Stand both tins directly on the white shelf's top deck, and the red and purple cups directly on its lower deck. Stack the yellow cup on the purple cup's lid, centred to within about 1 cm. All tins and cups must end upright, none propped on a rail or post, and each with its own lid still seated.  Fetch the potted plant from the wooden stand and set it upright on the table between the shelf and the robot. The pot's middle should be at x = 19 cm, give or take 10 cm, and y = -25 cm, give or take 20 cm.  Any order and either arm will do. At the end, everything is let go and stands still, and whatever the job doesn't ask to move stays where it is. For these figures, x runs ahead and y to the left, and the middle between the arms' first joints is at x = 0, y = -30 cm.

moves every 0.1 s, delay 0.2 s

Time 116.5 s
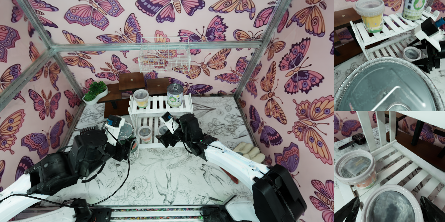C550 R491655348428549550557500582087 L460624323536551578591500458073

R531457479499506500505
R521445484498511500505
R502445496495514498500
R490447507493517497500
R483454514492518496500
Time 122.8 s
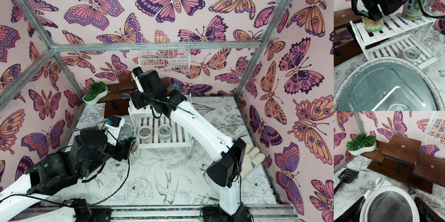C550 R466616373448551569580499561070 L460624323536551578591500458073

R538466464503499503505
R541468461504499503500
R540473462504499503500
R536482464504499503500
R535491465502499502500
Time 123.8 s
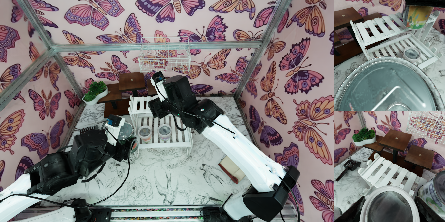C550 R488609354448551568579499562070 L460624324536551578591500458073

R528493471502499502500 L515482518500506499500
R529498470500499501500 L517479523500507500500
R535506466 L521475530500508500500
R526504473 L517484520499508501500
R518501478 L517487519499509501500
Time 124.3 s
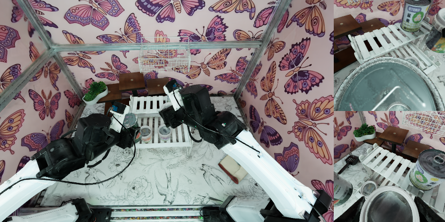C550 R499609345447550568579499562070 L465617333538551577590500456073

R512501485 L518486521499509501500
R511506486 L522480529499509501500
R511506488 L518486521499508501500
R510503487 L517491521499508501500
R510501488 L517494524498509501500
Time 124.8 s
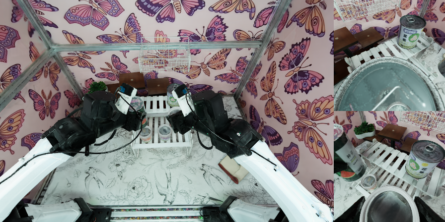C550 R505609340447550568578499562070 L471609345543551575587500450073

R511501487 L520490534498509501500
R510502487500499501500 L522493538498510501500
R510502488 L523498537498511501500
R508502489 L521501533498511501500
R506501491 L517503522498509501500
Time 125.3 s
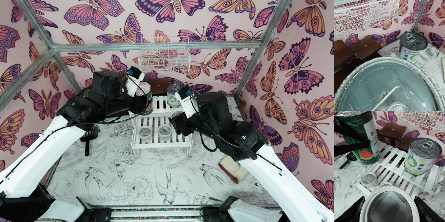C550 R507609338446550568578499562070 L477603358548551571583500444073

R505502491 L515506518498508500500
R505502491 L514507514498507500500
R505501492 L513507517499506500500
R505501492 L512508516499505500500
R506501492 L510509514499505500500
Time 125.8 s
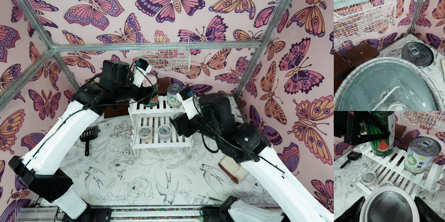C550 R508609337446550568578500563070 L482603368553551568579500438073

R505501493 L509506510499505500500
R503501495 L507506506500504499500
R501502498 L506508504500503499500
R499503500 L505511503499503499500
R499502500 L505512502
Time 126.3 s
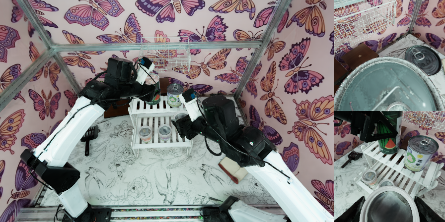C550 R510608335445549568578500563070 L484606373555551566577500436073

L504507502
L504503502
L503498501502502498500
L503496500502502498500
L502497500502502498500
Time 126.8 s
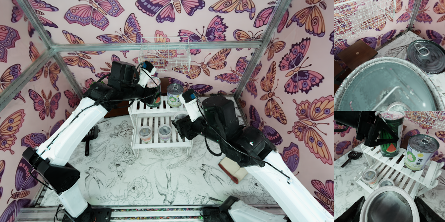C550 R510609335446550568578500563070 L484610373555554564576499436073

L502497499
L502497499
L501495498
L500493498
L500494498
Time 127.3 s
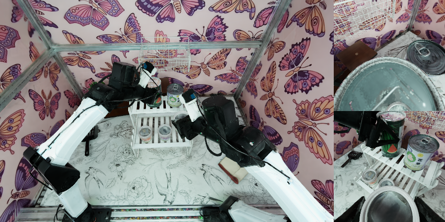C550 R510609335446550568578500563070 L485611374556553564576499435073

L499495499
L499498499
hold
hold
hold
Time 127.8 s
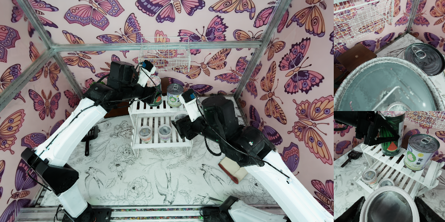C550 R510609335446550568578500563070 L485609373557551564575499434073

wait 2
R497505502501506501500 L501502499
R493511503502511502500 L501503498501501500500
R488523502502515503500 L502504498
R487526502503518503500 L502504498
R492518504504519505500 L503500499
R493515505505519505500 L502500499
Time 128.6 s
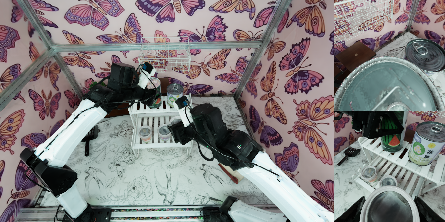C550 R505618334451553569581499559070 L485611373557552564575499434073

R493517506505519505500 L503500499
R494514506504516504500 L502499499
R498508506503513503500 L503500500502500499517
R501499507504511504500 L503500500501500499517
R502496505504509504500 L502505499500500500511
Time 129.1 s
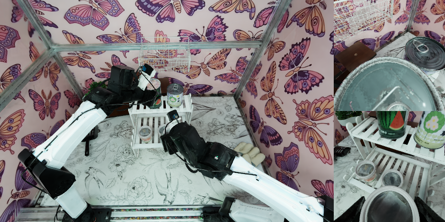C550 R501630332462554575588497547070 L485612373557550565575499434076

R500499503503507503500 L502513498497500502500
R500500503502506502500 L497519493493500504500
R500500503502505502500 L492519489491500505500
R501499502502504502500 L485511481492500505500
R501499502502504502500 L479503474492500505500
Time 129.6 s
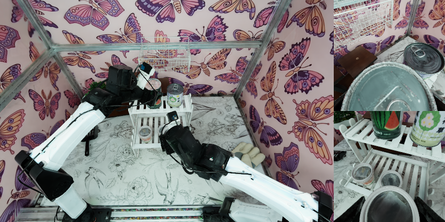C550 R500631333466552579591498541070 L484609373558547566575500434089

R501498502502503501500 L471501470493499504500
R501497502502503501500 L467502469493499504500
R501497502502503501500 L470510473492499504500
R501497502502503501500 L467518483493496504500
R500498501502502501500 L464526492494494503500
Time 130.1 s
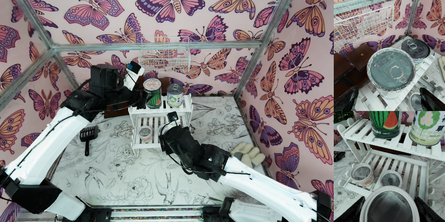C550 R500631333467552579592498539070 L475602363558546568576500435089

L463530497495493503500
L463526501497492501500
L464523503498493501500
L464523504498493500500
L463524505498492500500
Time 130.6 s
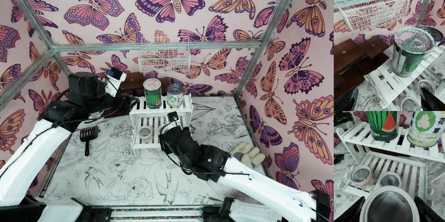C550 R500631333468550581593498537070 L459606359551547573582500443089

L464527505498492500500
L465526505498492500500
L464526506498492500500
L464525507498492500500
L464526507497493500500
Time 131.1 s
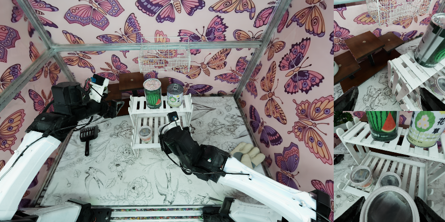C550 R500631333469550581593498537070 L441612360541544580589500454089

L464526507497493500500
L464527506498493500500
L465527506498493500500
L465526506498493500500
L464525507498493499500
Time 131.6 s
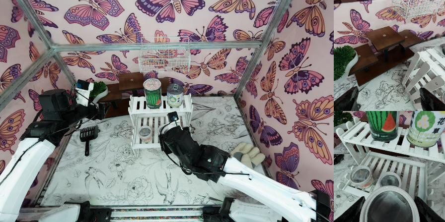C550 R500631333469550581593498537070 L424618362530542586594501467089

L465525507498493499500
L465528508497493499500
L466530509497493499500
L465533510496493499500
L476532509495495498500
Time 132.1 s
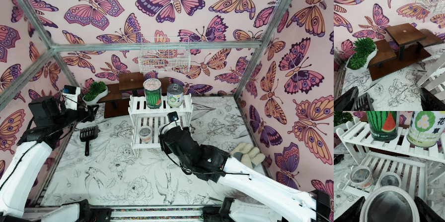C550 R500631333469550581593498537070 L408624364519540590598501479089

L475534512494495498500
L472536513494495497500
L466538514494493497500
L474536511494495497500
L481531512495496498500
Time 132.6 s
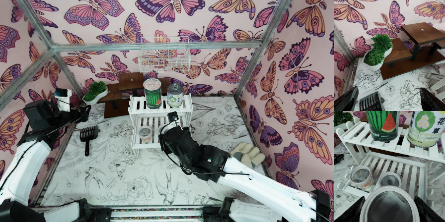C550 R500631333469550581593498537070 L395629366509538592599501489089

L484526514496496498500
L483526515496496498500
L483527514495495497500
L484525511495495497500
L488523508495496497500
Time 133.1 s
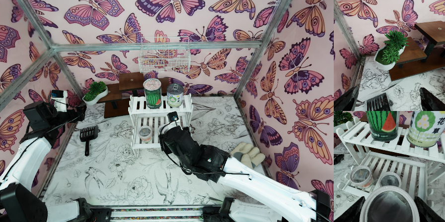C550 R500631333469550581593498537070 L387634370504537593600501495089

L492522509495497497500
L495522511494498497500
L497524512494498497500
L498523513494498497500
L498519513495498497500
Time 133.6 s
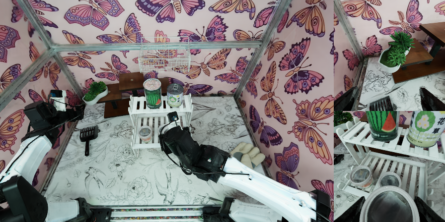C550 R500631333469550581593498537070 L384635373502536593600502497089

L497517511495498497500
L499516509495499497500
L499514508495499498500
L499513507495499498500
L499513507495498498500
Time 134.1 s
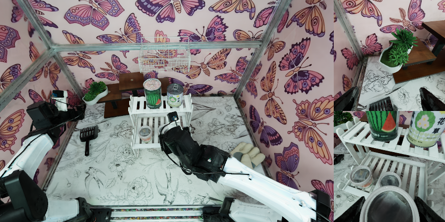C550 R500631333469550581593498537070 L383637375502536593600501497089

L499514506495498498500
L499514505495499498500
L499511502496499498500
L500506500497499498500
L500503499
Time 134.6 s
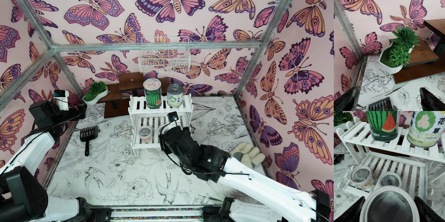C550 R500631333468550581593498537070 L383639376502538592600501498089

L501501499
hold
hold
hold
hold
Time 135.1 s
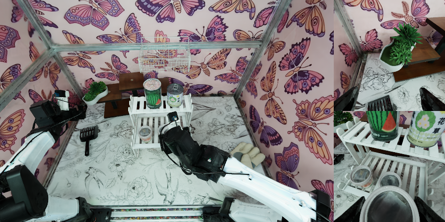C550 R500631333468550581593498537070 L383640376501540592600499499089

hold
R494493511500499501490 L504505510
R488485522500497502490 L508511521501498500500
R484485534501497502490 L508517533
R482486542 L505519539
R482491543502499501490 L500514542503497501500
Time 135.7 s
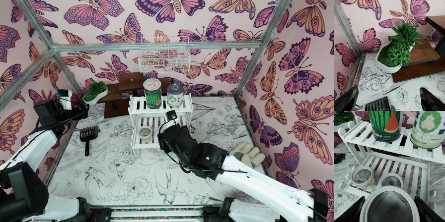C550 R498630336467551580592499539070 L385643380502542591600498498089

R484503535 L496508544504502502500
R488512528502500501490 L496504545505507502500
R493509518 L495500532505507502500
R496511513 L501502522504509501500
R498511509502502501490 L503504517502510501500
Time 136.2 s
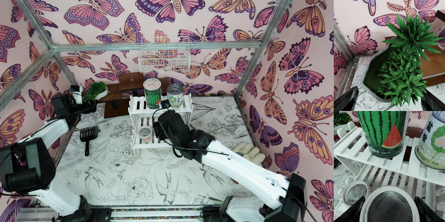C550 R494633348467552579592498539070 L386651397504543590600498497089

R499509508 L502504516503508501500
R499505508 L501506513502505501500
R499501508 L500507506501503501500
R500501508 L500503504501502501500
R500502507 L500500504502502501500
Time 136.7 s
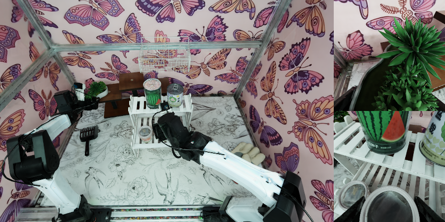C550 R493636349467551579592499539070 L387653403510542590599498490089

R500503507 L500500503502502501500
R501503506 L499501503502502501500
R502502505 L499502503502502501500
R503504504 L500502503
R502506503500500500490 L500500502
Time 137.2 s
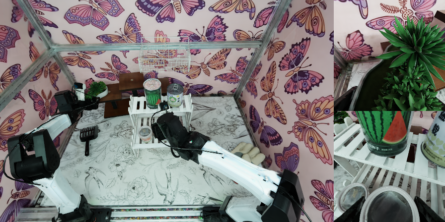C550 R492637350467550580592499539070 L387653404511541591599498489089

R501508502
R499507500 L499498501
R498506499500499500519 L499500501500500500491
R498506498499498499519 L499500501500500500491
R499508498498498498513 L499501501499500500482
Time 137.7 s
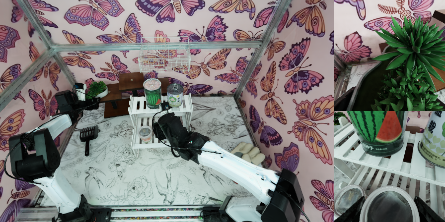C550 R493638351468549581593499537072 L387654404512540591599499487087

R500509498498498498500 L498502501499499500482
R504503490498499498500 L498502501499499500482
R507497483498500498500 L499502500499499500482
R512487476499501499500 L499502501499499500491
R517478471499503500500 L499502501499499500491
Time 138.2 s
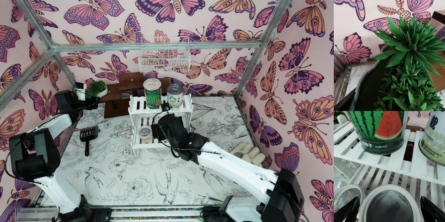C550 R493639351468549581593499537087 L387653405513540591599499487078

R519471466500502501505 L500499500499499500491
R520470465499502501505 L501495498
R518471468 L502493497
R523467473498498499500 L500485496
R530466477497495498500 L499478495500498500490
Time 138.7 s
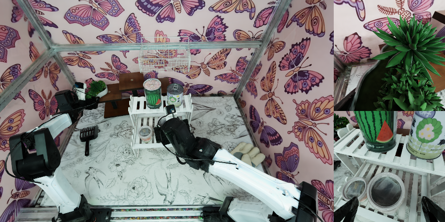C550 R498630342469547583594499535091 L387653405513540591599499487078

R533469482496494497500 L496472491500496500490
R532473486496494497500 L494467487501494500490
R519486488496494496500 L495468488502494501490
R508498488495493496500 L496469491504496501490
R500504489495494496500 L497470494506497501490
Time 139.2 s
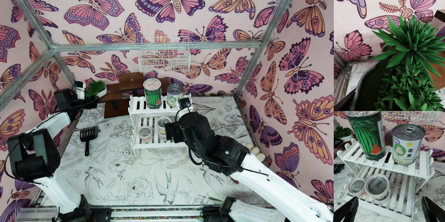C550 R509616338468545583594501535091 L387652404511544589599498489078

R500502490496495498500 L498470496506498501490
R500499492498496499500 L499470496506498501490
R500498493498496499500 L499470496506498501490
R500496494499497500500 L499471497507499501490
R501496495 L501473500508500501490
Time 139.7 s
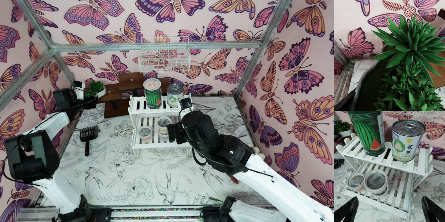C550 R510618337467549580592499539091 L386652402508546588600498492078

R501497497 L501479502507501501490
R501499498 L501487503505501500490
L501494503504501500490
L501497503
L501498502
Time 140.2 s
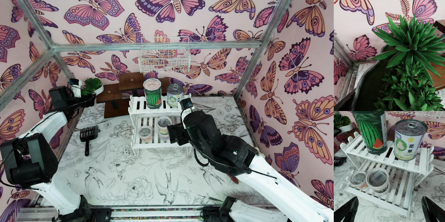C550 R510617335465550579591499541091 L385646401506543590600499494078

hold
L502503500
L502504500
L501505499
L501504499
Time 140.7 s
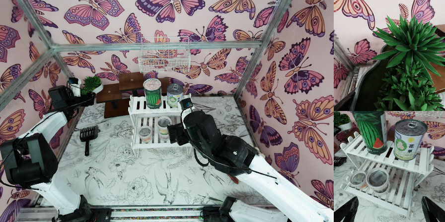C550 R510617335465550579591499541091 L385644402507540592600500493078

L501504500
L500503500
L500502500
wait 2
L508502487498505500490
L516503475498510500490
L522499463498512500490
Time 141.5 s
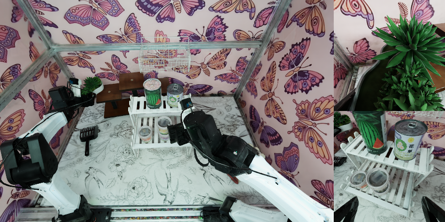C550 R510617335465550579591499541091 L386645402507540591600499492078

L525489458500513501490
L526483458502513502490
L520485470502511502490
L519492470501511501490
L520500467499511500490
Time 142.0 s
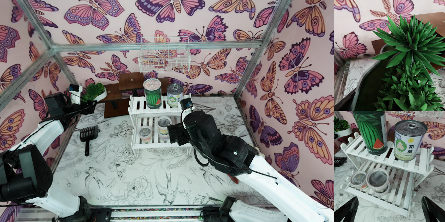C550 R510617335465550579591500541091 L393644389518541589598498481078

L523504458498512500490
L519502468498510500490
L520498468499510500490
L521498466499511500490
L524503458497512500490
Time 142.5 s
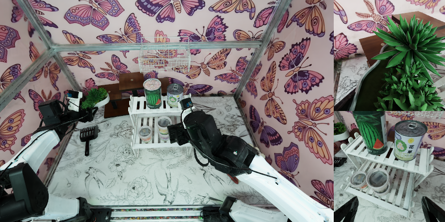C550 R510616335465550579591500541091 L399641376528539588596499470078

L519504468497510500490
L521504467497511500490
L522507465497511499490
L525509457496513499490
L520508466496511499490
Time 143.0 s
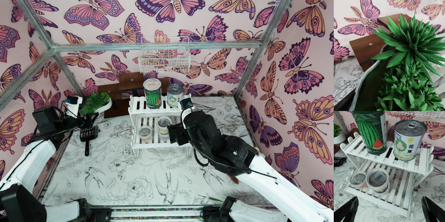C550 R510617335465550579591499541091 L406639365536537585592500461078

L521506466496511499490
L523508464495512498490
L527511456494513498490
L522510465495511498490
L523510465495512498490
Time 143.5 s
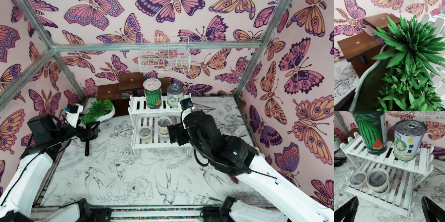C550 R510617335465550579591499541091 L412637352544537582588502452078

L524511463494512497490
L528513456493514497490
L523511465493512497490
L526511465493513497490
L529513464492513496490
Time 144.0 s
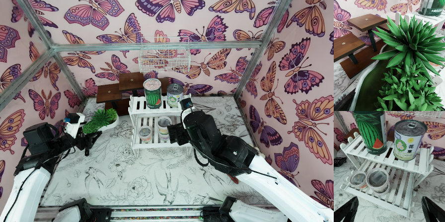C550 R510617335465550579591499541091 L420636339552536577582504442078

L535513458492515496490
L531512463493514496490
L532514464491513496490
L532518463489511496490
L533520462488511496490
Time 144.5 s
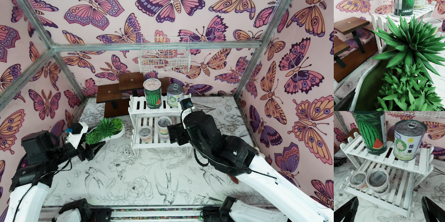C550 R510617335465550579591499541091 L428635328561536571575506434078

L535519465490510498490
L536520472491509499490
L530520479491506499490
L528522488492503499490
L527522493493501500490
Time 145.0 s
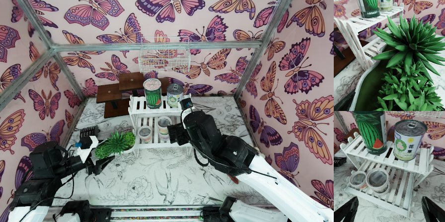C550 R510617335465550579591499541091 L443637314573535559561505421078

L521518498494500500490
L521520502494499501490
L522522507495497502490
L527526506496499502490
L531528505496500502490
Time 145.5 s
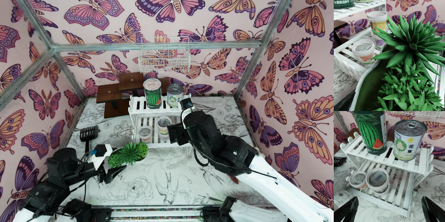C550 R510617335465550579591499541091 L455644309578537550554500416078

L531525509498499501490
L533521510501499501490
L535520509502500500490
L536518509503500499490
L531514510504499498490
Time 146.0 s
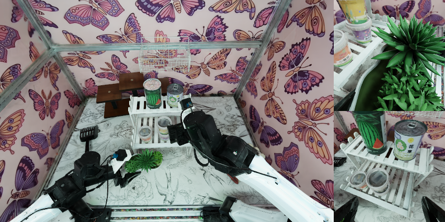C550 R510617335465550579591499541091 L469656307581543540546496411078

L532513510504500497490
L534512510505500496490
L532511509505501496490
L532514508505501496490
L534514508505501495490
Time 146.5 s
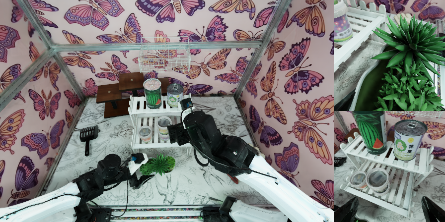C550 R510617335465550579591499541091 L482668307582546535542495409078

L531511508505501495490
L525514506504501496490
L519512507505500495490
L516513506505500496490
L512514504504499497490
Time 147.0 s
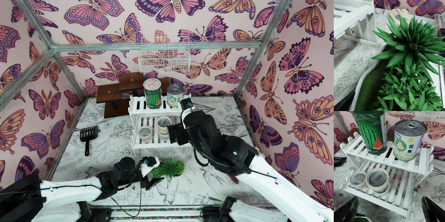C550 R510617335465550579591499541091 L492677308584545531537496407078

L508512503503499498490
L505510504503499498490
L503510504503498498490
L501512503502498499490
L500512503
